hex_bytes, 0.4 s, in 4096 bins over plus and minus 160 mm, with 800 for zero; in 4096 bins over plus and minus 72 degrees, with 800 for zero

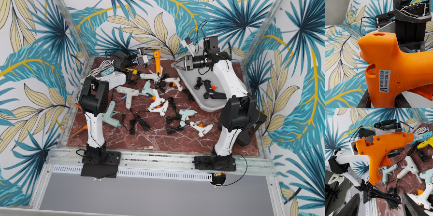R 56 614 571, -97 23 5, 20 71 67, 60. L -23 612 645, 96 -25 11, 26 76 -60, 29. Camera 951, 0 88 48, 100 0 0

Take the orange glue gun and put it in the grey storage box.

7C9780ABA8797857E8633800800800800800800FFF
